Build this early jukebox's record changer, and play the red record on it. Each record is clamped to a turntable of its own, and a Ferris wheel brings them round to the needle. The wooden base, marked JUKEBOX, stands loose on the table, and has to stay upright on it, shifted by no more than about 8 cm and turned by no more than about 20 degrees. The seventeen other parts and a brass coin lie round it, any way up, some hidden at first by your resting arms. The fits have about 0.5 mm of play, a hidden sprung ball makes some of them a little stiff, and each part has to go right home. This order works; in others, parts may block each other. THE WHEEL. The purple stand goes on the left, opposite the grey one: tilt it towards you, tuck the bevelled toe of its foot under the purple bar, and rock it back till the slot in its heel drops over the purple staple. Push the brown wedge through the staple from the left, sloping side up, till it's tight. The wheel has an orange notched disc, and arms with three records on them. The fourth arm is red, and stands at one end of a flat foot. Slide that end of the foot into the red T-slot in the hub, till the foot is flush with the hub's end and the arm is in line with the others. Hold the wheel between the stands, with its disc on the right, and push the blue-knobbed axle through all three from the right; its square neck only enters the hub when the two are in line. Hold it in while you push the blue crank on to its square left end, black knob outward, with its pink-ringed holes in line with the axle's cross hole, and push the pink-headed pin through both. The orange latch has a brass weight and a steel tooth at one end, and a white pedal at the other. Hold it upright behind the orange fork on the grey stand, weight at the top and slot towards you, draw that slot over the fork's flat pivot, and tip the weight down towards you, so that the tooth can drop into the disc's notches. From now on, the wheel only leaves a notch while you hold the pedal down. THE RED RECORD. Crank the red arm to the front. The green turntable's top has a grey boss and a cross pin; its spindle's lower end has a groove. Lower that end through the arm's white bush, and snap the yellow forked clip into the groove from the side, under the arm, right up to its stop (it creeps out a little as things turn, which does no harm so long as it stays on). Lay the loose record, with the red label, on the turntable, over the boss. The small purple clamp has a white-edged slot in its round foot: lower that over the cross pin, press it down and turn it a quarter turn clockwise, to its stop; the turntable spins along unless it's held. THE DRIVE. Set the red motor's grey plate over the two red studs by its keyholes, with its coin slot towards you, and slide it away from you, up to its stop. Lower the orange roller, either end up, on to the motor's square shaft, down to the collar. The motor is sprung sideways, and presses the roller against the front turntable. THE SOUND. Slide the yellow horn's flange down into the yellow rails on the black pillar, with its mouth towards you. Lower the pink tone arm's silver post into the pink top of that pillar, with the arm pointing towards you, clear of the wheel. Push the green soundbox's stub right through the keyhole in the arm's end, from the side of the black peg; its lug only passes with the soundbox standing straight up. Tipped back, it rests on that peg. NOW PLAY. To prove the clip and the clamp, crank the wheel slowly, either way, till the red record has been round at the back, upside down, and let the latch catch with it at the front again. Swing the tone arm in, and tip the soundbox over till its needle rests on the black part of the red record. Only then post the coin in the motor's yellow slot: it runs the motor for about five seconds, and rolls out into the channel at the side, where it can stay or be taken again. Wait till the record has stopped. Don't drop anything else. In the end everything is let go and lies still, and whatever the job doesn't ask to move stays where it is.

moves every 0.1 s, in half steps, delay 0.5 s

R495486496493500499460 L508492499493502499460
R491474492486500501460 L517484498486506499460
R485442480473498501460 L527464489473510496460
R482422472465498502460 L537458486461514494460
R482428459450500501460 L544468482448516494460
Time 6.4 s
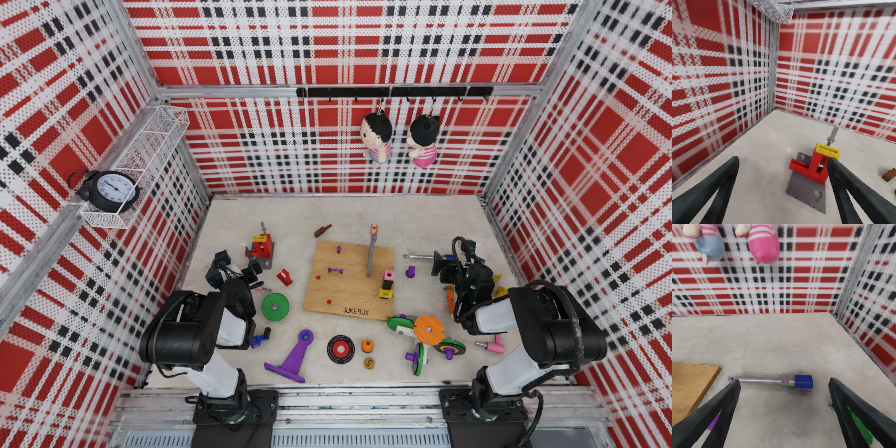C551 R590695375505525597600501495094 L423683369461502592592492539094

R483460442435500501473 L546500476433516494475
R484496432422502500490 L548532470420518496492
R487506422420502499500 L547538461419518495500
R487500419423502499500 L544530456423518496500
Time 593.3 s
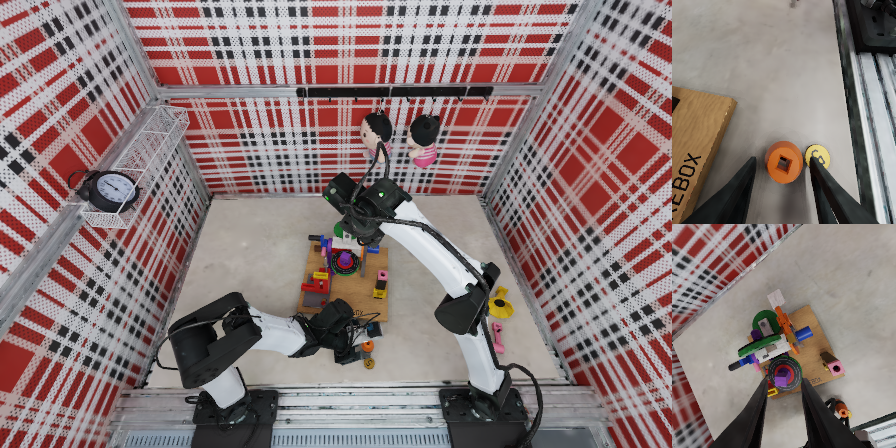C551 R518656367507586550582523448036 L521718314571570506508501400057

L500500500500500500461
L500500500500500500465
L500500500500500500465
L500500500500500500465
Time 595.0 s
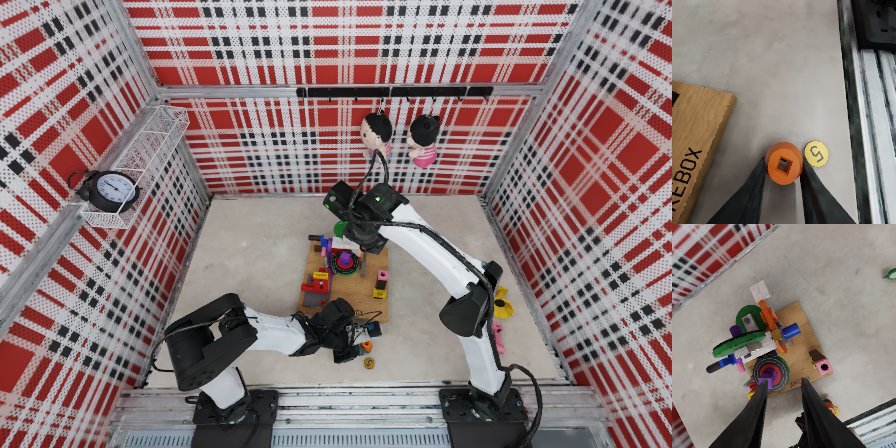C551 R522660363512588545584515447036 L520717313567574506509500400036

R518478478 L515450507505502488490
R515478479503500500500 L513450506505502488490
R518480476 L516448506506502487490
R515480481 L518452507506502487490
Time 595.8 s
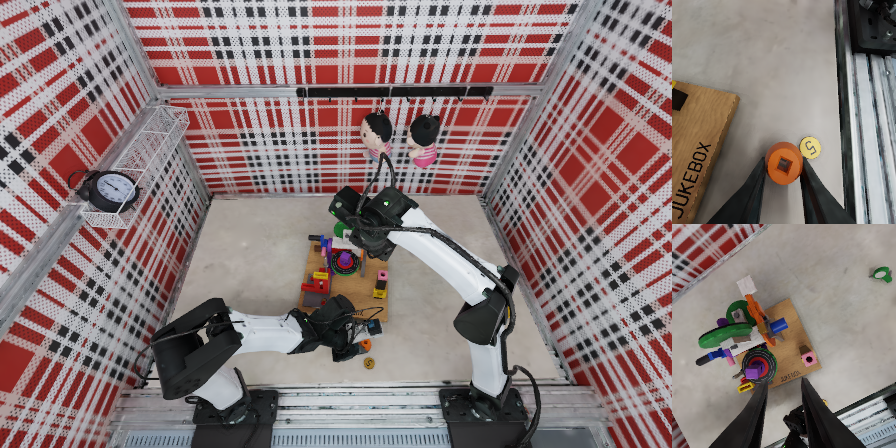C551 R525660357514589543584512447036 L519713313566575505509499400036

R509482492 L519460508506502487490
R506482492 L518464507506502487490
R504486495 L512474505503502490490
R501496498 L507488501501502493490
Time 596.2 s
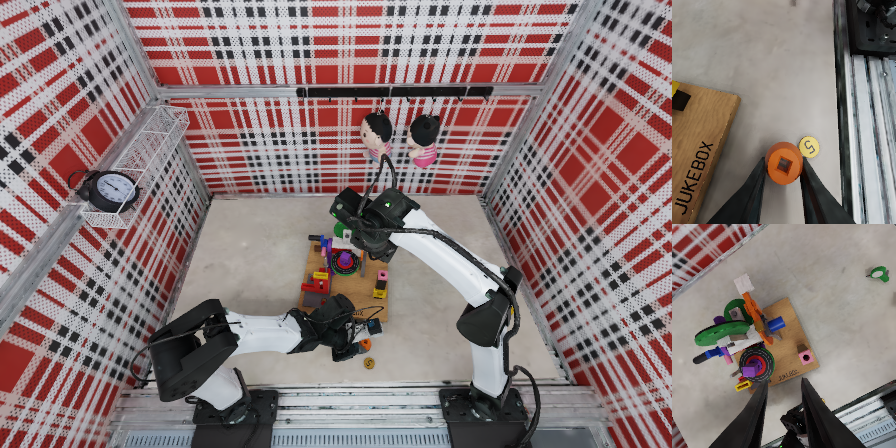C551 R526659356514589543584512447036 L519712313566575505509499400036

L506494499
L504496501
L504498501
hold
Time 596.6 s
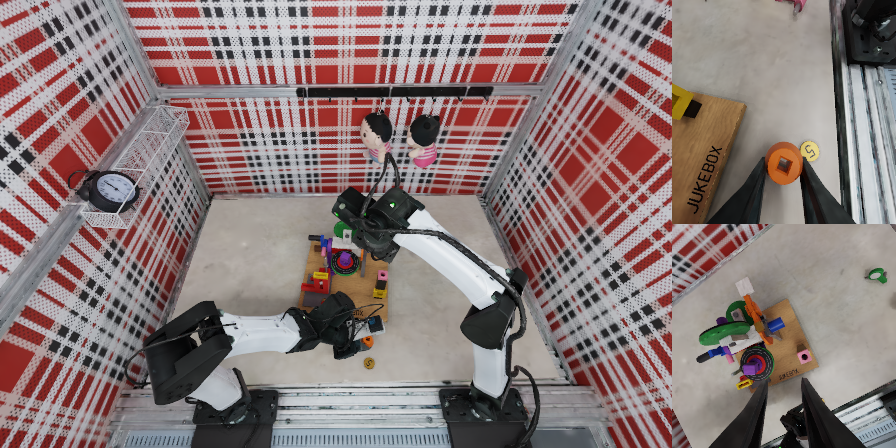C551 R527657355514589544584513448036 L520708314568573507509501400036

hold
hold
L497504500
L497504500
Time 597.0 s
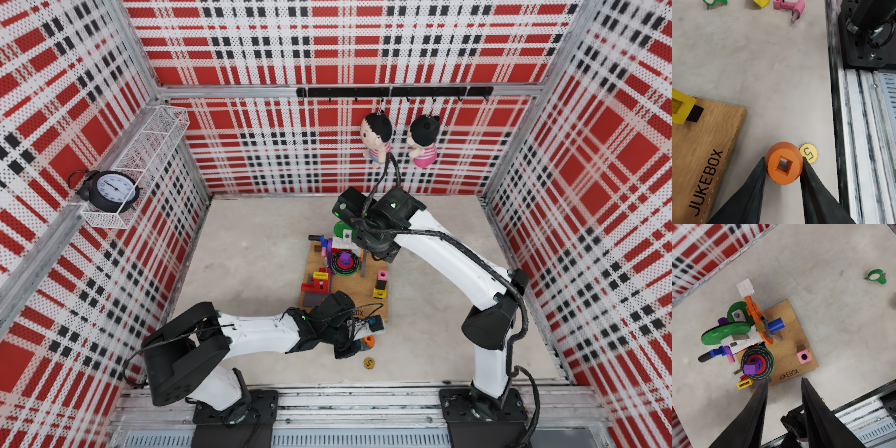C551 R527657355514588545584514448036 L521707314570571506508501400036

L497504500
L498504499
L498504499
L498504499
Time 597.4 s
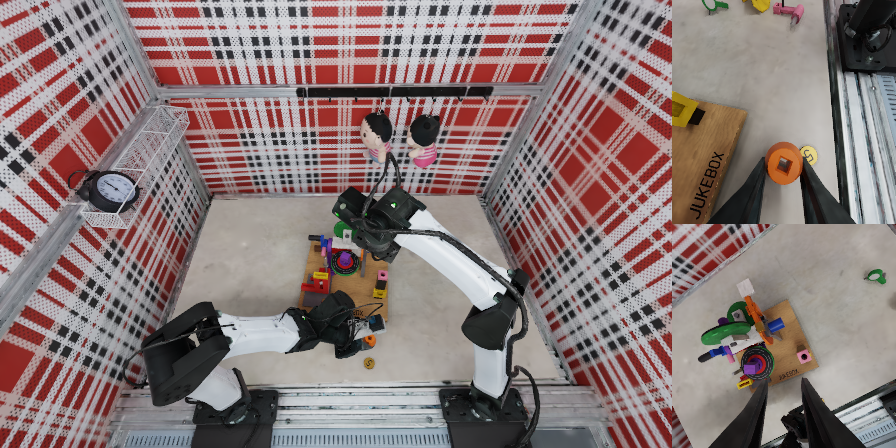C551 R527657355514588545584514448036 L522707314571570506508501400036

L498504499
L498504499
L498504499
L497504500
L497504500
L498504499
L502492504497496495490
L505480509493492489490
L513456519486488476490
L520434529482482465490
L519416537480480458490
L515404538482480456490
L490410544491480467490
L468420549499482479490
L459436547502484488490
L446452544504486498490
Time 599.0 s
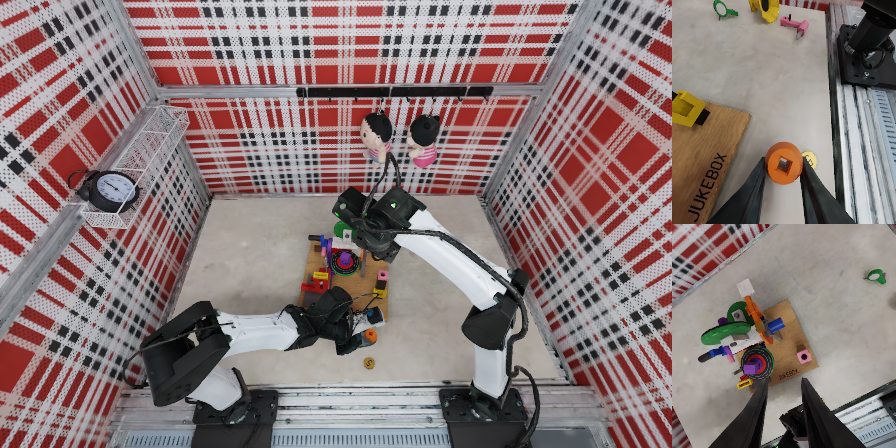C551 R527657355514588545584514448036 L523704316576565506514493401036

L439462543505488507490
L432462545508490509490
L450466532509494508490
L450466529509496508490
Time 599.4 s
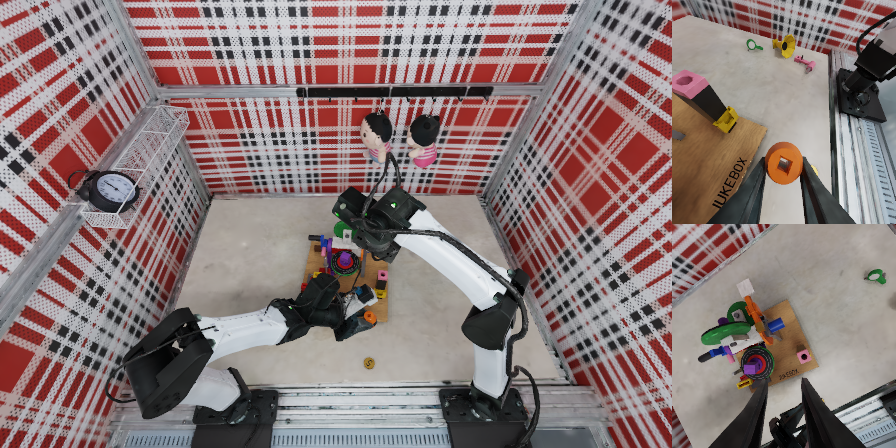C551 R527657355514588545584514448036 L521692324583554513524487404036

L446468531511496509490
L433462541511492512490
L448464532512494507490
L450462529512496507490
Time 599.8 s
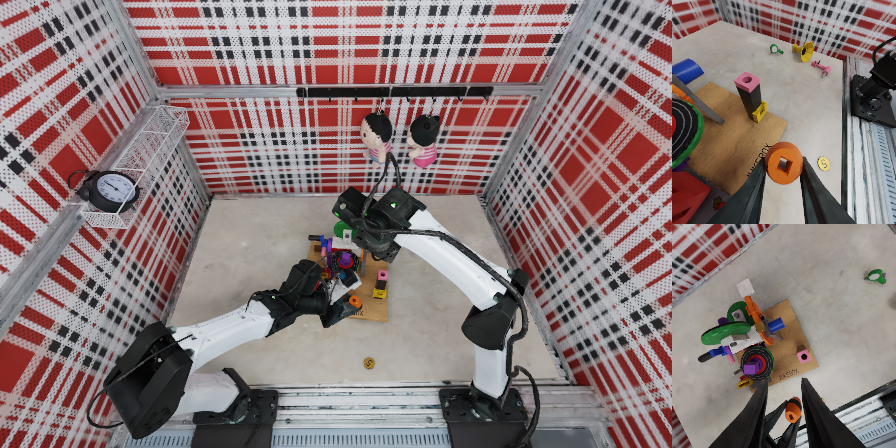C551 R527657355514588545584514448036 L511687332581555522533488406036

L446466528511496509490
L431462539511492512490
L447464529511494509490
L451462527511498509490
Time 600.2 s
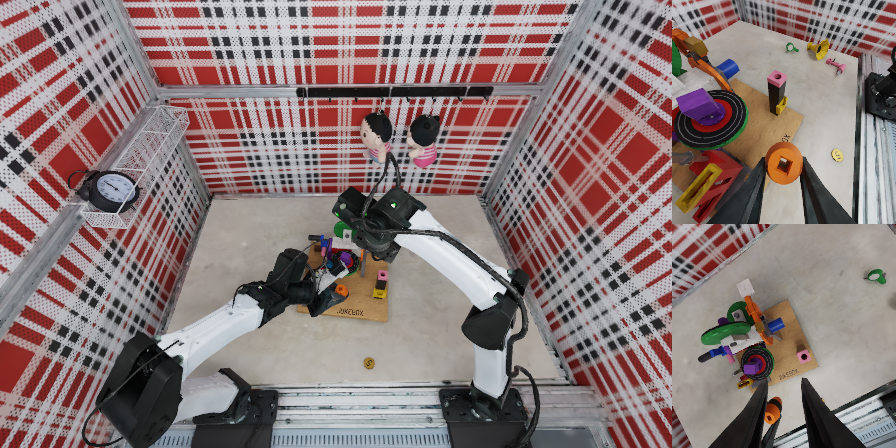C551 R527657355514588545584514448036 L502684339576558529539493408036

L450462529510498510490
L444460537508498512490
L465462552503506513490
L494472555496520515490
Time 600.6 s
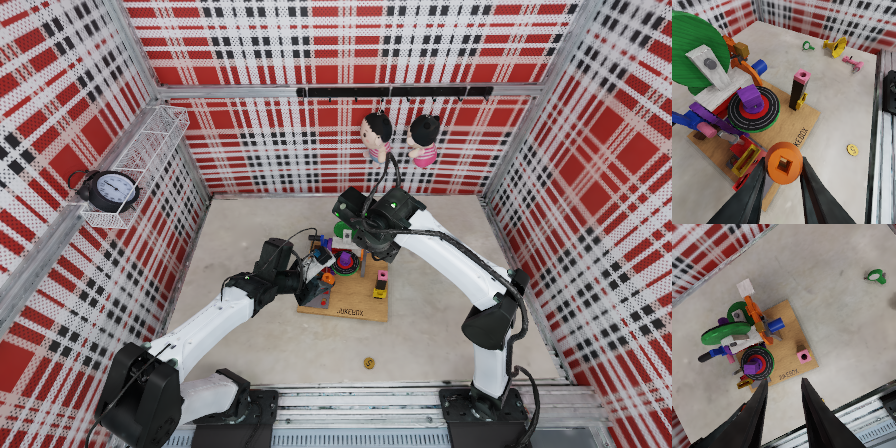C551 R527657355514588545584514448036 L493680346571560536545499411036

L508488535491522511490
L519498521490524510490
L522504505486524507490
L529502509486526507490
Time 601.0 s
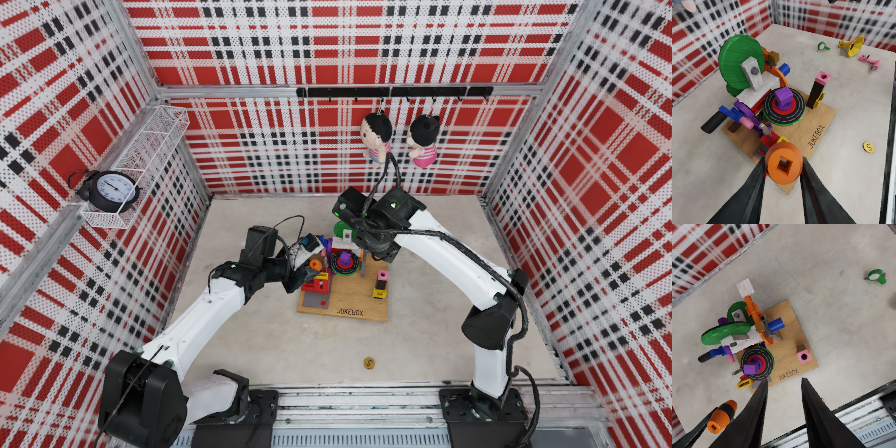C551 R527657355514588545584514448036 L485674353567561542549506413036

L529502509488524505490
L524502496489520504490
L521506487492516501490
L517510483490514500490
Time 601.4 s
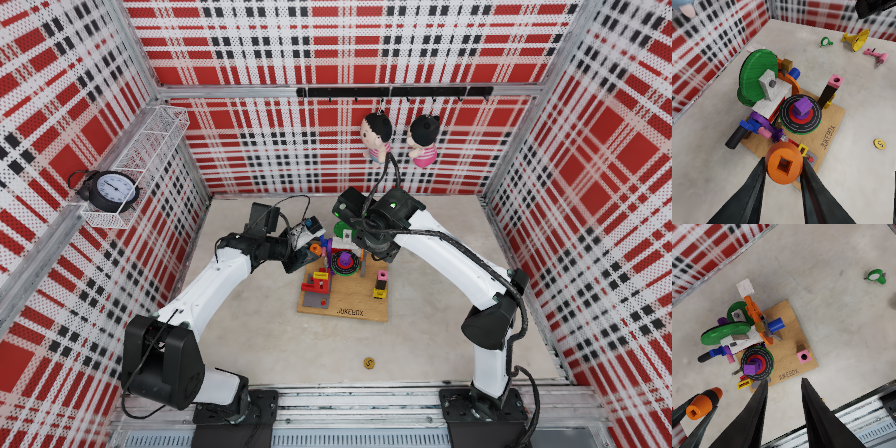C551 R527657355514588545584513448036 L486671362566566536542507409036

L514514486491512498490
L515516489491512498490
L513514490493512499490
L515510491494512498490
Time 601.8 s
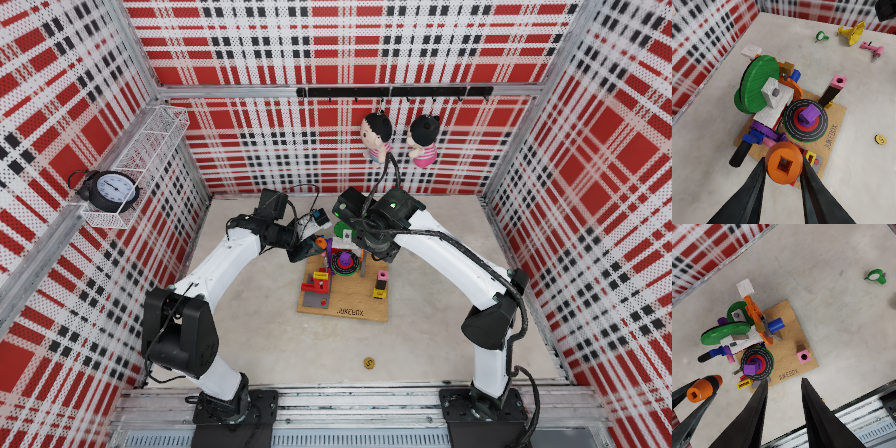C551 R527657355514588545584513448036 L489672367566570528534505406036

L513504490494510498490
L513500487494508498490
L511496486495506496490
L510494485495506496490
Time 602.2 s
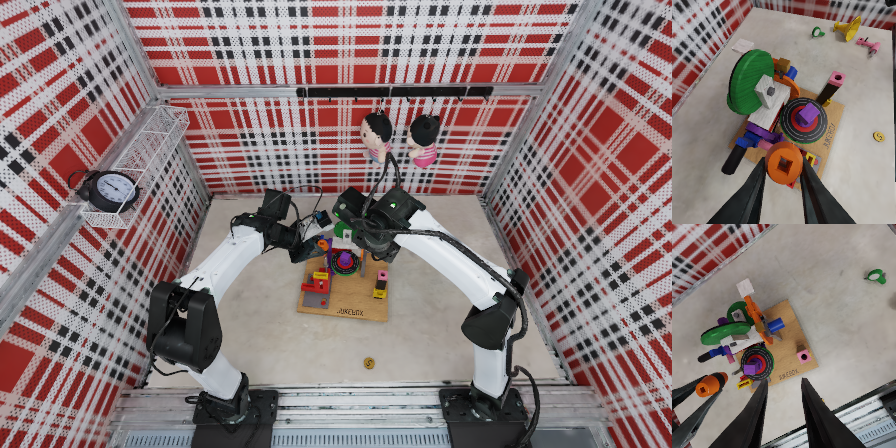C551 R527657355514588545584513448036 L490674367566571525531503405036

L509494486495506496490
L509494486495506496490
L507496488496506499490
L506498489
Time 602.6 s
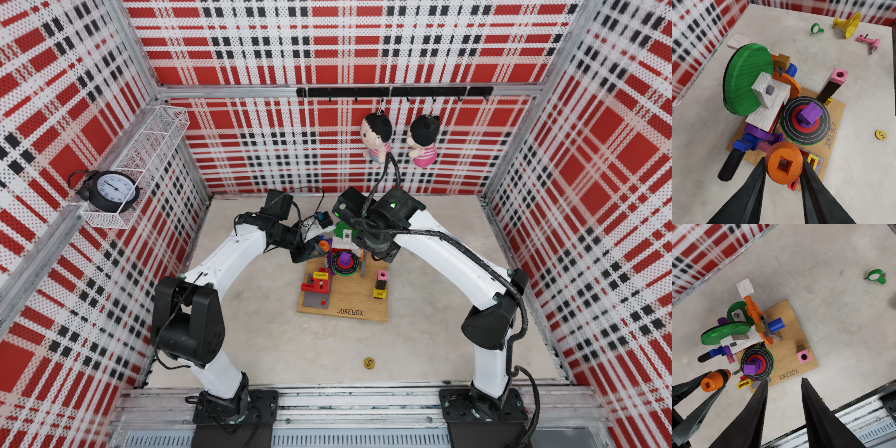C551 R527657355514588545584513448036 L491676368566571523530503405036

L502500491
L499504494
L498504499
hold
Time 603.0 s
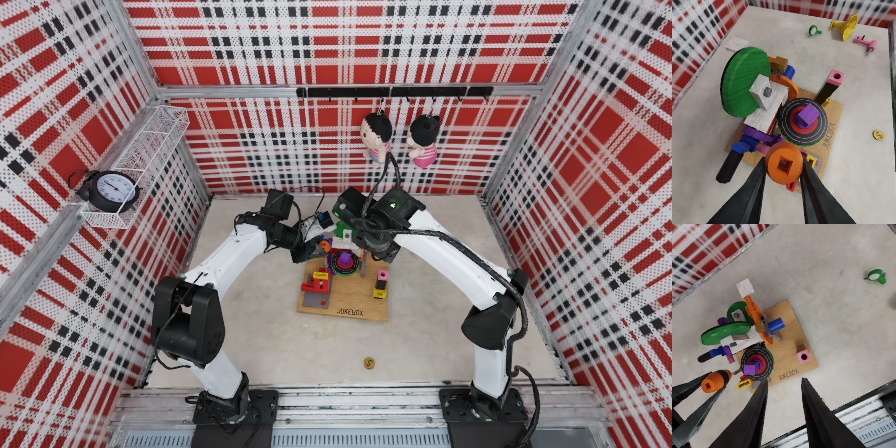C551 R527657355514588545584513448036 L492675367567571522529502404036

hold
hold
hold
hold
